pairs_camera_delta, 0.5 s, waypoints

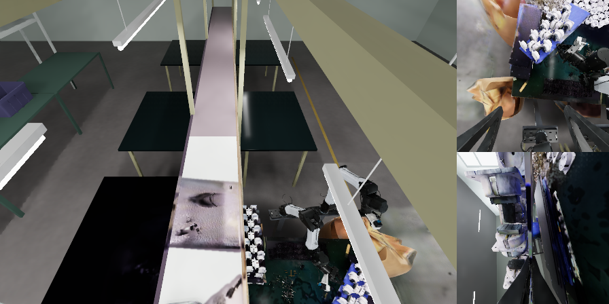R 682 789 1328, 73 59 -33, -10 57 81, 4. L 808 438 1319, 3 96 29, -100 5 -5, 95. Camera 1657, 0 -70 -71

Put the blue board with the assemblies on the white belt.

R: position x=-32 y=-44 z=-59 rotation rx=-5.6 ry=+7.7 rz=+6.6 grip=-4
